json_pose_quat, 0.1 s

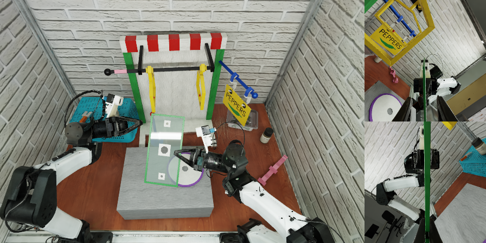R 227 -47 302, 21 97 6, 62 -9 -78, 4. L 312 96 357, 8 -98 17, -63 9 77, 30. Camera -115 -57 903, 62 0 -78, 0 -100 1
{"right": {"position": [0.227, -0.047, 0.302], "rotation": [0.657, -0.667, -0.156, -0.314], "gripper": 0.004}, "left": {"position": [0.312, 0.096, 0.357], "rotation": [0.713, 0.615, -0.185, 0.280], "gripper": 0.030}}

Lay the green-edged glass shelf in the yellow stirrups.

{"right": {"gripper": 0.000}, "left": {"position": [0.311, 0.099, 0.352], "rotation": [0.714, 0.619, -0.185, 0.270], "gripper": 0.031}}
